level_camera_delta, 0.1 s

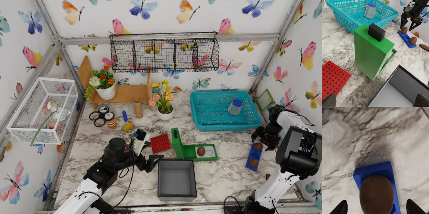R 499 830 449, -1 100 -1, 70 0 -72, 65. L -36 683 345, 80 36 48, 58 -28 -76, 91. Camera 886, -1 76 65, 100 1 0

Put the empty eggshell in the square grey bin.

R499515499500500500501 L500497498501500500501
